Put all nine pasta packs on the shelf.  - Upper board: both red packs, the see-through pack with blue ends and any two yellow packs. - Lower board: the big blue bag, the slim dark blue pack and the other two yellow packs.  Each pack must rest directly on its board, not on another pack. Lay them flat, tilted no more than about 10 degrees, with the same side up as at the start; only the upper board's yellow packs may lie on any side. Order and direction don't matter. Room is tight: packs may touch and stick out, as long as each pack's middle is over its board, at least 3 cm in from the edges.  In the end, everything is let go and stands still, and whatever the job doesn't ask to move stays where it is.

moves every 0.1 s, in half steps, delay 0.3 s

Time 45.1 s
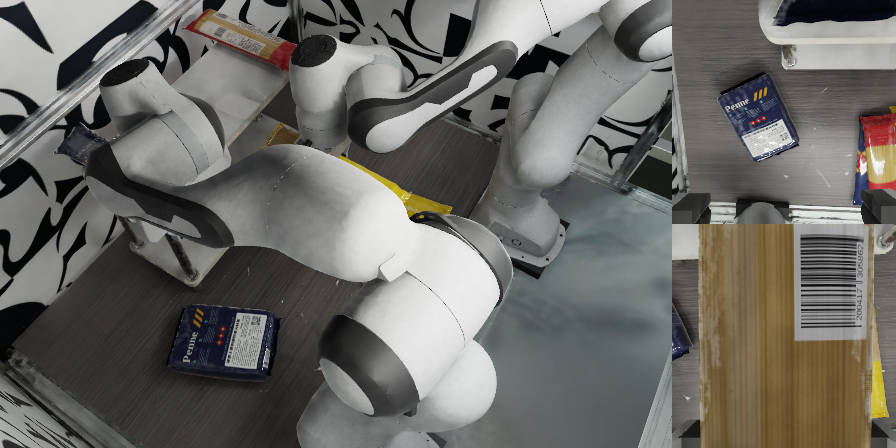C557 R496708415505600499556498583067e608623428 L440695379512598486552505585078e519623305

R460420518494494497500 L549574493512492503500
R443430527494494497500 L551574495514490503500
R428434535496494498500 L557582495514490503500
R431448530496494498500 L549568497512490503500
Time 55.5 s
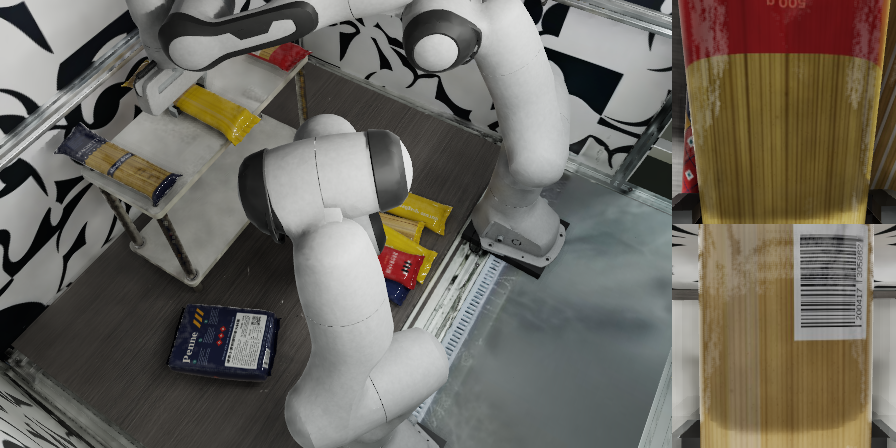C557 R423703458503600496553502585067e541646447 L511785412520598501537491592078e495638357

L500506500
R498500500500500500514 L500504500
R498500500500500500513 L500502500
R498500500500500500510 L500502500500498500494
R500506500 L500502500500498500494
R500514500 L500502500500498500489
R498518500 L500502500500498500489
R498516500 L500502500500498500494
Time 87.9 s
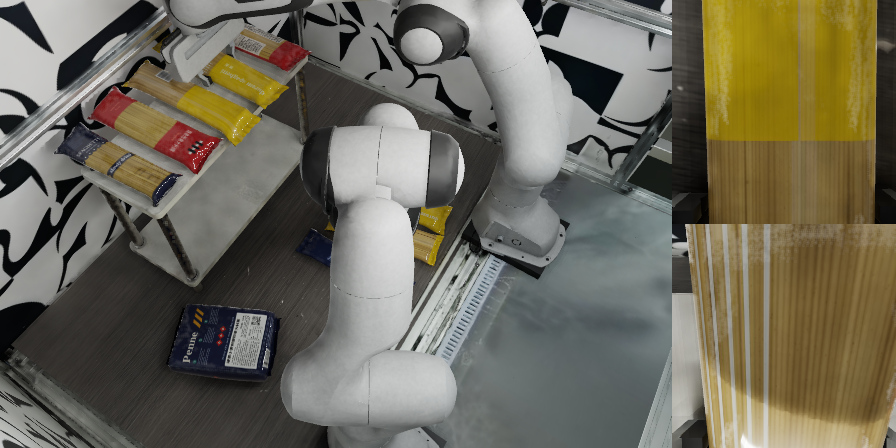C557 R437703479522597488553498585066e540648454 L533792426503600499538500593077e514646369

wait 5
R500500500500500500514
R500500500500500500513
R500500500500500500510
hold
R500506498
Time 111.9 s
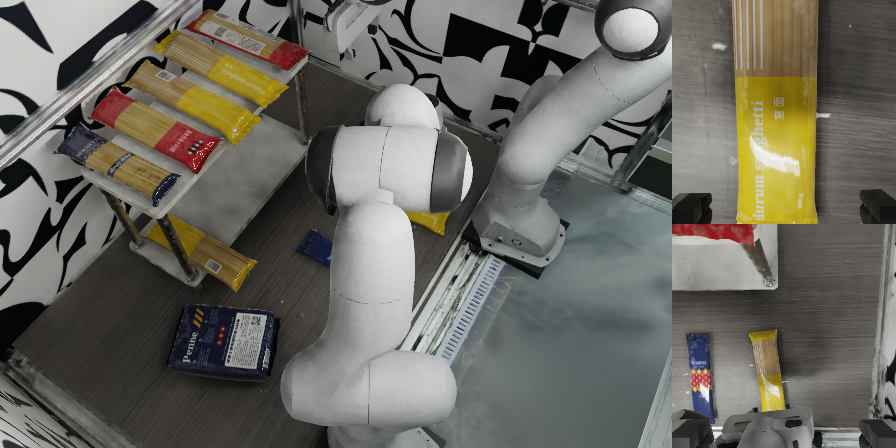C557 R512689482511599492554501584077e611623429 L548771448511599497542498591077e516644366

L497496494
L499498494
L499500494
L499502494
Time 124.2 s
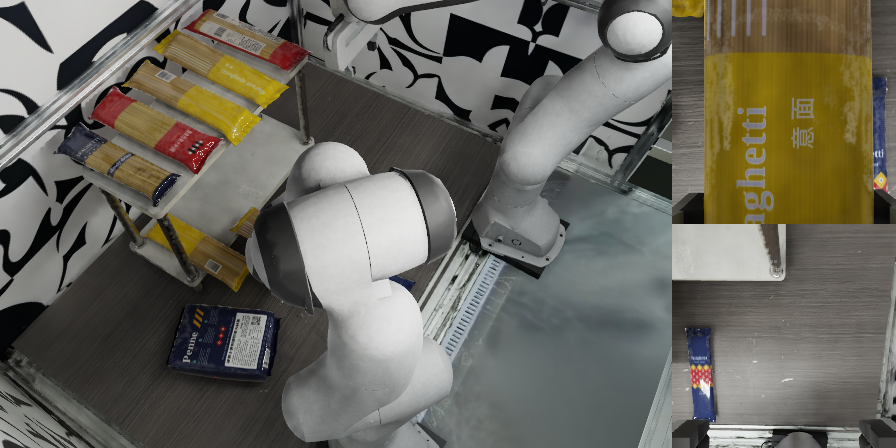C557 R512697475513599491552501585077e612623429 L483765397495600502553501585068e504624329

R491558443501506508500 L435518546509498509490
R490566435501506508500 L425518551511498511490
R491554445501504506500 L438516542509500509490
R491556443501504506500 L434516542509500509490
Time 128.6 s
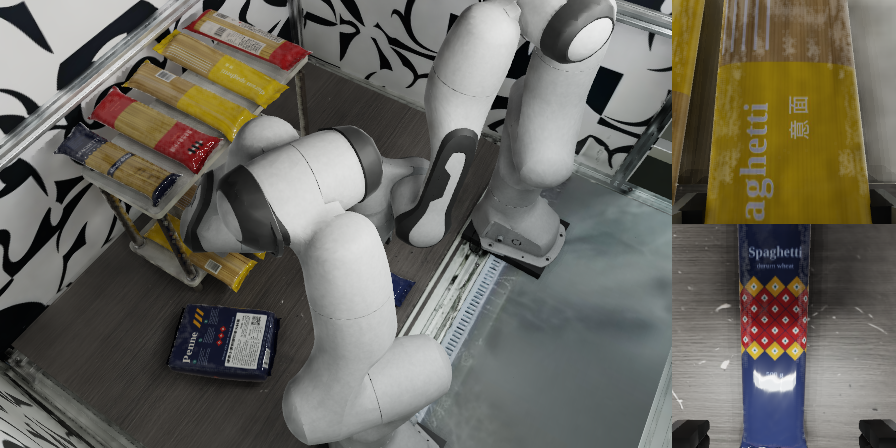C557 R520769402512599492552501585077e576625428 L441774423477596514552500585070e488640357

R493506487
R497504494
hold
hold
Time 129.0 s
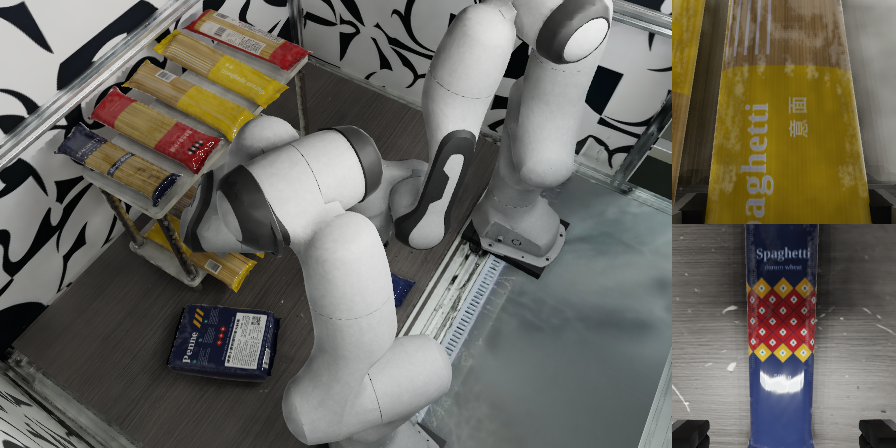C557 R519770400511599491553502585077e574625428 L441774423477596514552500585070e488640357

hold
R502498502
R502498502
R502498502
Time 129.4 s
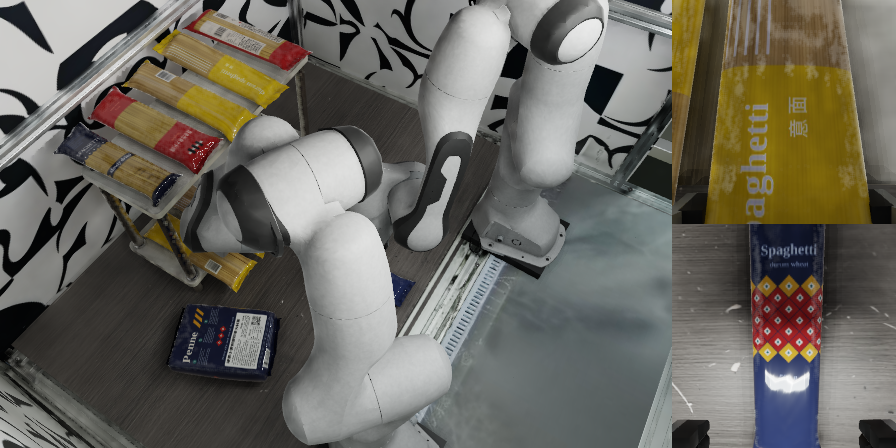C557 R518770400511599491553502585077e573626428 L441774423477596514552500585070e488640357

R502498502
R502498502
R502498502
R502498502
R502498502 L502502500500500500514
R502498502 L500502500500500500509
R502498502 L500502500500500500507
R502498502 L502502498
R502498502 L503504494
R502498502 L503504494
R502514502502500502500 L503504494
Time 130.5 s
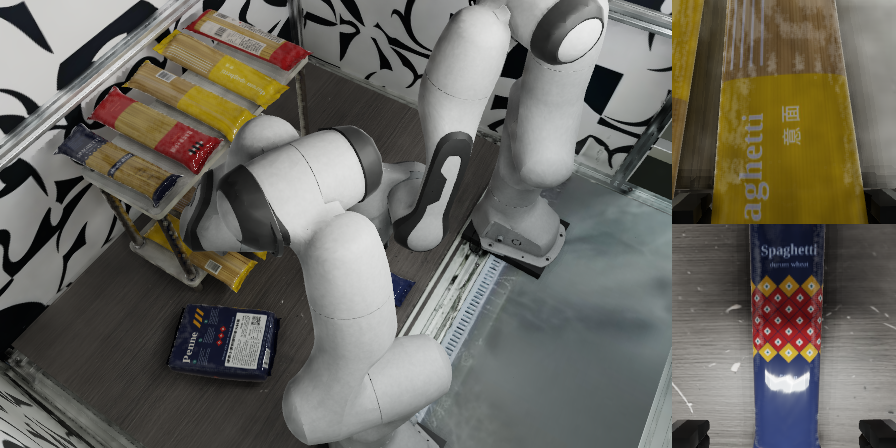C557 R518770400511599491553502585077e573626428 L441774424477596515552500585077e488640357

R502532500504500504500 L503504494
R502556498507502507500 L503504494
R502580496510504505500 L503502494
R503586494506506503500 L511472491
R503584492 L517442488
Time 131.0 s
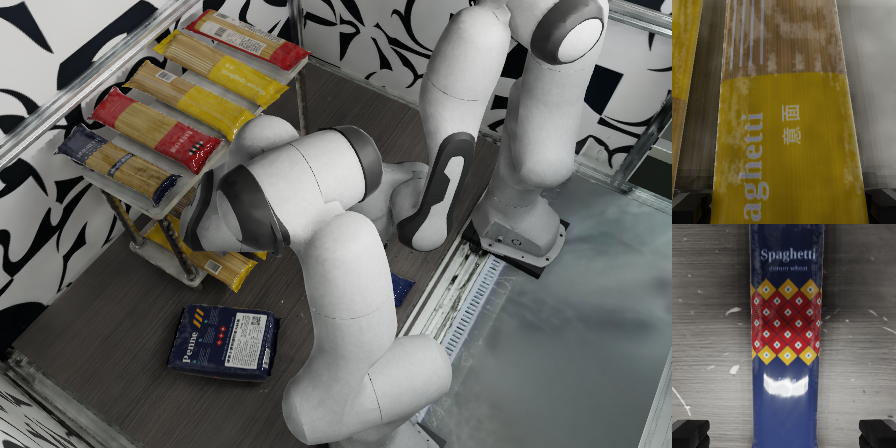C557 R518771400507600494552502585077e570627428 L441774424477596514552500585077e488640357

R498564496 L517440488
R492550497 L520426462498498496500
R486538499 L520420440495496491500
R486530499 L518430435495496491500
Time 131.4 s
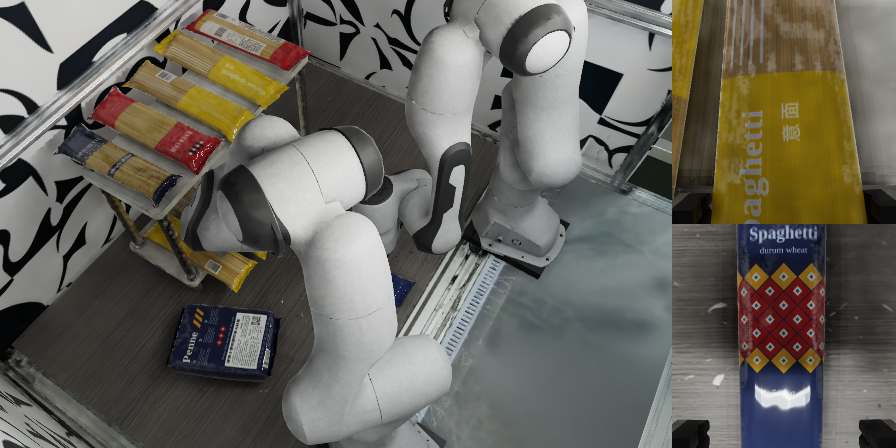C557 R520780399505600496553501585077e563630427 L442773424477596515552499585077e488639356

R488528499 L510442417493494487500
R490526499 L505454404491492485500
R490526499 L503466390492490483500
R490524501 L502472412493494487500
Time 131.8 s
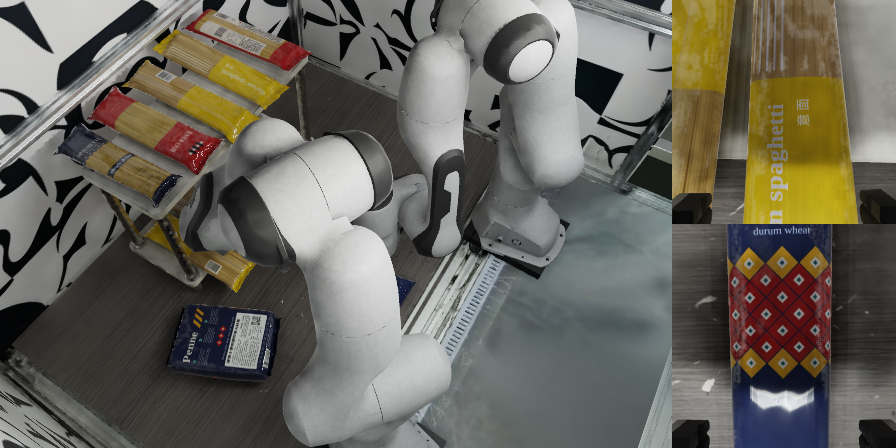C557 R520783399505600496554501584077e558633425 L443765419478597514549499587077e490633348

R490524501 L505472410493494485500
R490524501 L507470408494494483500
R490526501 L506468400492492481500
R490524501 L506470418495496485500
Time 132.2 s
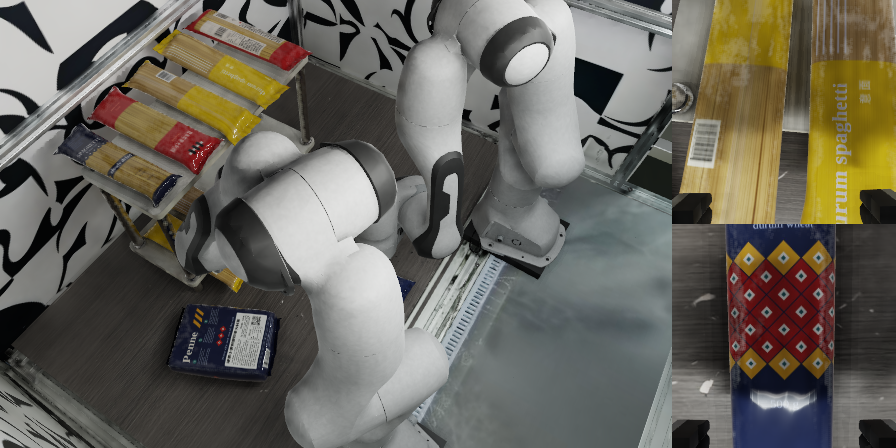C557 R520784399505600496554501584077e557633425 L442762407483598510544499590077e491629339

R490524501 L506468416495494485500
R490524501 L508468412496494483500
R490526501 L508468400494492481500
R490524501 L506470418497494486500
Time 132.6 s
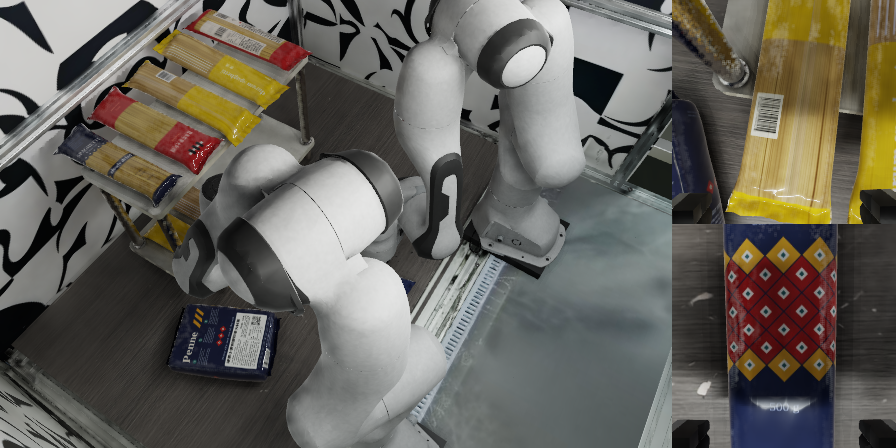C557 R520785399505600496554501584077e556634424 L441761394490599505538499593077e493626331

R492526501 L504468414497494486500
R492528501 L507466410498492484500
R494530503 L507466406496492482500
R492528503 L506468420500494484500
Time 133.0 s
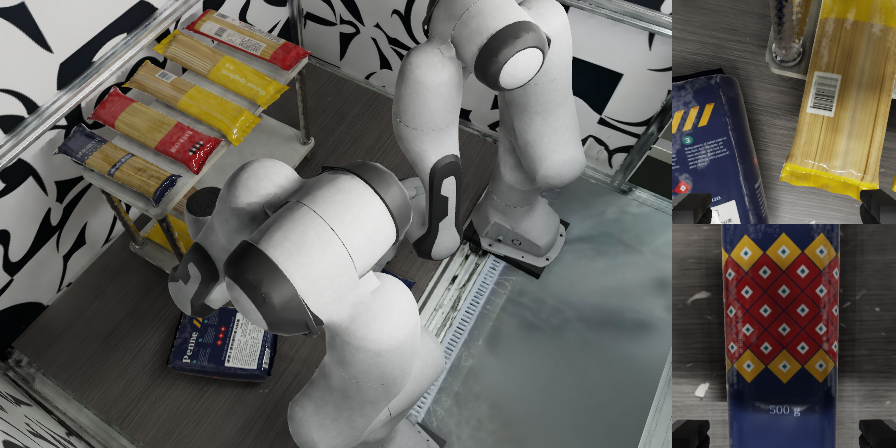C557 R520786399505600496554501584077e555635424 L440759383496600502533500595077e495624325

R492528503 L507470428499494486500
R490526501 L510472439501496486500
R490526501 L511474445501496488500
R490524501 L509476453501498488500
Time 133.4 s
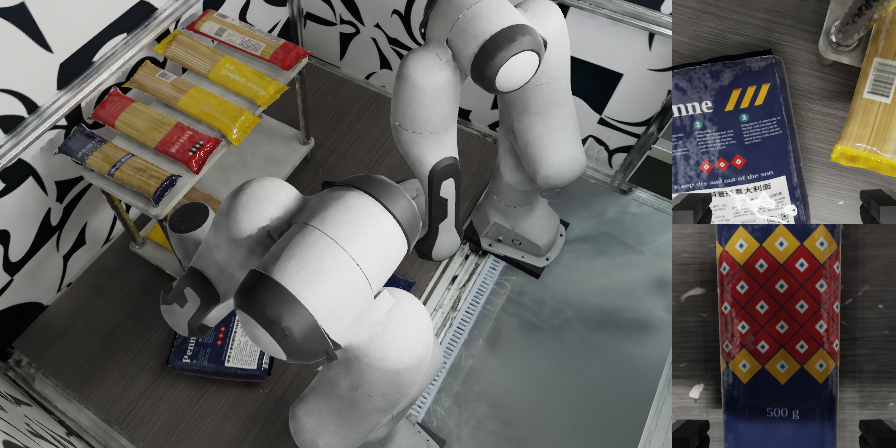C557 R521787399505600496554501584077e554635424 L439757372502600498527501596077e498623319

R492524503 L508478459503498490500
R492524503 L509478465503500492500
R490522503 L509480469503500492500
R490522503 L509480471503502492500
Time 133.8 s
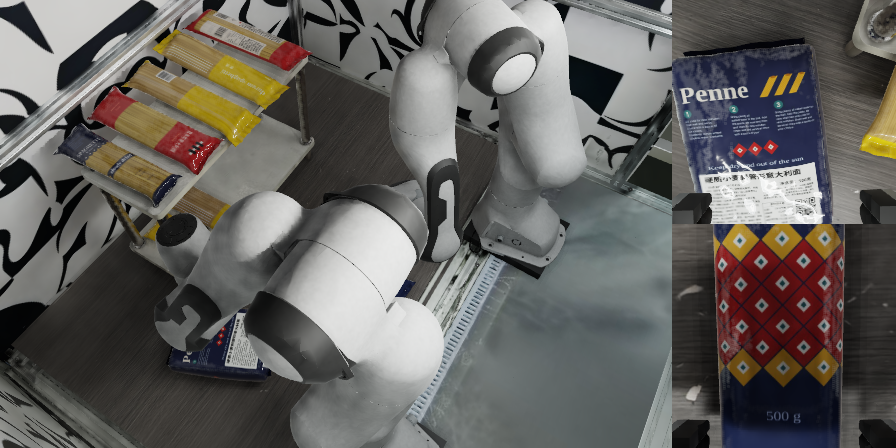C557 R521788399505600496554501584077e553636423 L439756364507600497523501597077e500622314

R490522503 L509480473503502492500
R490522503 L507480473503502492500
R492520501 L508482477503502494500
R494516499 L508484483505504494500
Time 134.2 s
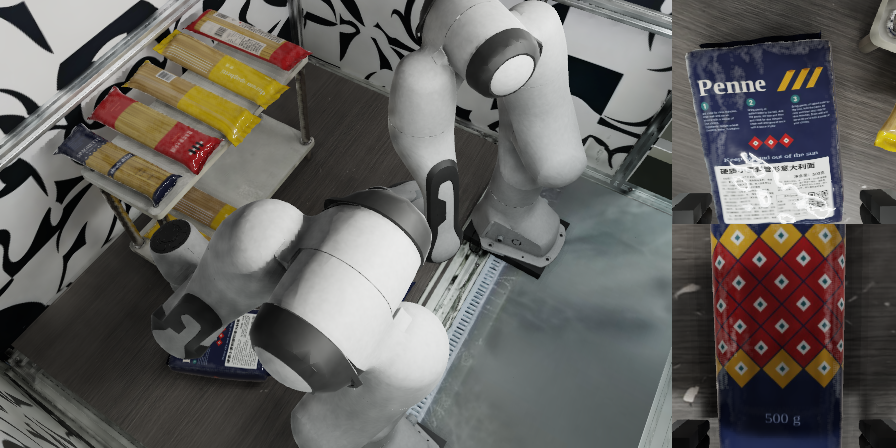C557 R521788399505600496554501584077e552637423 L439755361509599496521502598077e501622312

R498510500 L507484487504504496500
L509484489504504496500
L509484491504504496500
L509484491504504496500
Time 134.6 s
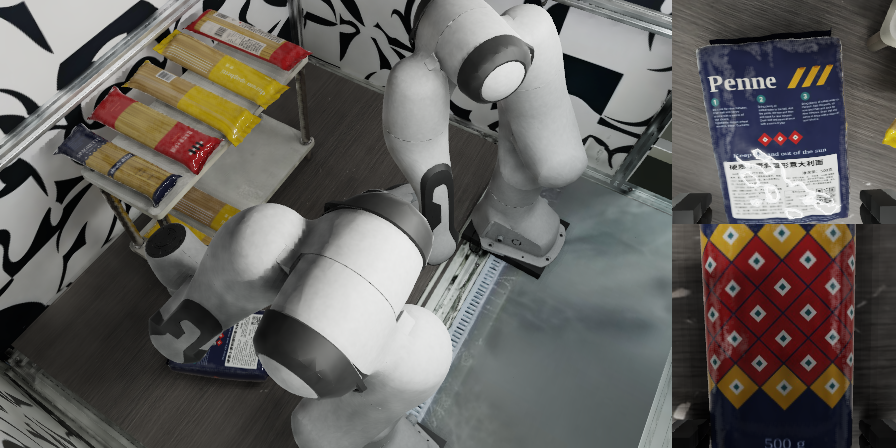C557 R520791399506600496554500584077e550639422 L439755359511599496520502598077e502622311

L507486493504504496500
L506490497
L504494500
L504498502
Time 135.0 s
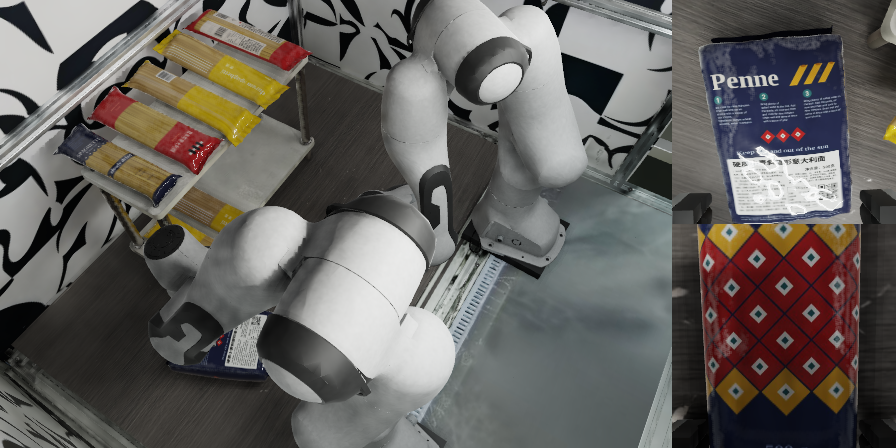C557 R519792399506600496554500584077e549639422 L440754358512599497521501598077e503622310

L502502504
L500504504
L498504502
L498504502
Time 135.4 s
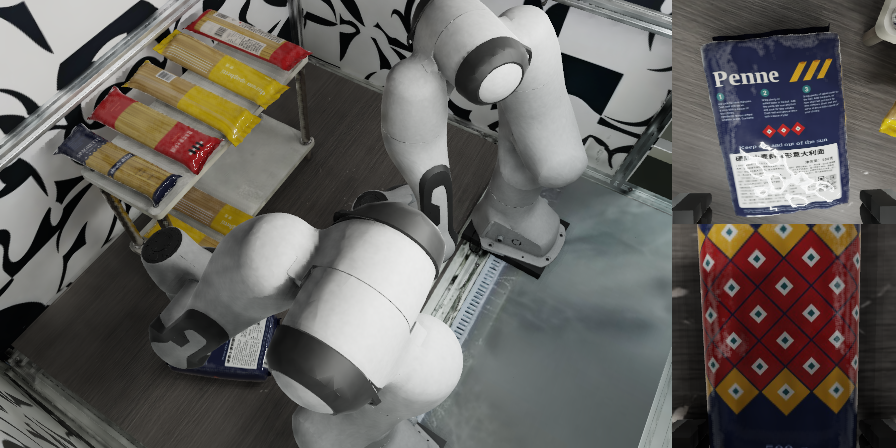C557 R519792399506600496554500584077e549639422 L440752357512599498522499598077e505622308

L496504500
L498504500
L498504500
L498504502
L498504502
R500498500500500500460 L498504502
R500498500500500500460 L498502502
R504492502500500498460 L496502502
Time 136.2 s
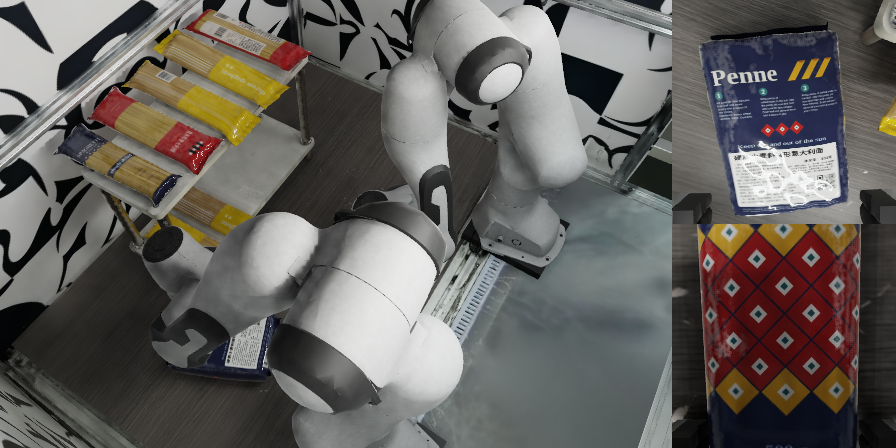C557 R519792399506600496554500584077e549639422 L441752357513599498522499598077e505622308

R504492502500500498460 L496500504
R504492502500500498460 L496498504
R504492502500500498460 L496498504
R504472502 L465506505502498504500
